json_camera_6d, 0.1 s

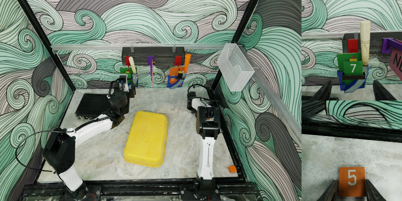R 389 115 1067, 69 41 60, 13 74 -66, 42. L -138 -103 824, -3 -81 59, 100 0 6, 63. Camera 908, 0 -64 -77
{"right": {"position": [0.389, 0.115, 1.067], "rotation": [0.715, -0.531, -0.454, 0.132, 0.741, -0.659], "gripper": 0.042}, "left": {"position": [-0.138, -0.103, 0.824], "rotation": [0.046, -0.593, -0.804, 0.998, 0.001, 0.056], "gripper": 0.063}}

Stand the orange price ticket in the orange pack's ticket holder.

{"right": {"position": [0.388, 0.102, 1.048], "rotation": [0.706, -0.519, -0.482, 0.120, 0.758, -0.641], "gripper": 0.000}, "left": {"position": [-0.138, -0.103, 0.824], "rotation": [0.046, -0.593, -0.804, 0.998, 0.000, 0.056], "gripper": 0.064}}
